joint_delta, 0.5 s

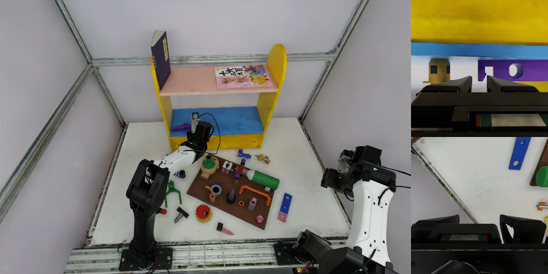R joints -32 61 67 -73 -1 -5, 190 -420 210, 35 -19 -92, 46 89 -2, 65. L joints -31 116 84 2 -34 -18, 526 100 181, 91 12 -39, -13 99 0, 18. Camera -118 62 877, 65 -1 -76, -3 -100 -2

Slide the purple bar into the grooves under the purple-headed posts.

R502496512502514510501 L502505501514490503499
